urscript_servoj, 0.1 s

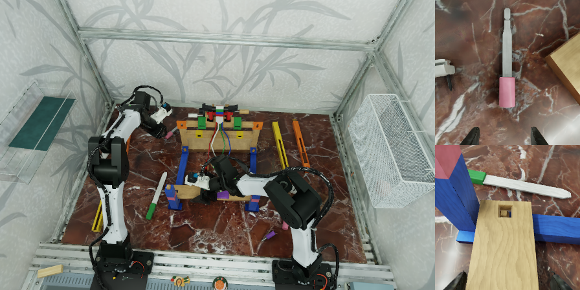R joints 44 114 60 6 -36 -35, 262 89 42, -2 81 -59, 100 4 2, 72. L joints 1 128 108 -46 15 32, 526 264 70, 37 -25 -90, -56 -83 0, 43. Camera -155 -23 967, 57 3 -82, 6 -100 0
servoj([0.7706, 1.9852, 1.0474, 0.1109, -0.6211, -0.6086]) # right
rq_move(56) # right
servoj([0.0136, 2.2293, 1.8864, -0.8059, 0.2611, 0.5580]) # left
rq_move(134) # left

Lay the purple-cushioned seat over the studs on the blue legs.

servoj([0.7873, 1.9660, 1.1092, -0.0758, -0.5560, -0.6337]) # right
rq_move(54) # right
rq_move(136) # left
